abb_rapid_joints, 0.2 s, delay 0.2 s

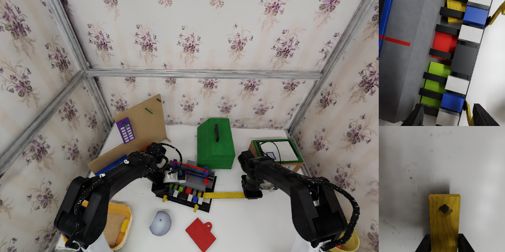R joints 14 108 69 -53 6 102, 314 -237 26, -1 -10 -99, -100 -7 2, 25. L joints -19 101 68 -47 24 67, 309 123 77, 2 -44 -90, -100 -2 -1, 54. Camera -55 17 851, 69 4 -72, 5 -100 -1
T_ROB_R: MoveAbsJ [14.4,108.4,68.5,-52.8,6.2,101.7], vmax, fine, tool0;
T_ROB_R: g_MoveTo 25.2;
T_ROB_L: MoveAbsJ [-19.0,101.2,68.4,-46.8,24.2,67.0], vmax, fine, tool0;
T_ROB_L: g_MoveTo 53.6;

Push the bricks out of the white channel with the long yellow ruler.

T_ROB_R: MoveAbsJ [8.3,107.1,67.0,-51.4,0.2,94.9], vmax, fine, tool0;
T_ROB_R: g_MoveTo 0.0;
T_ROB_L: MoveAbsJ [-13.7,102.3,73.5,-58.0,14.9,79.6], vmax, fine, tool0;
T_ROB_L: g_MoveTo 11.1;
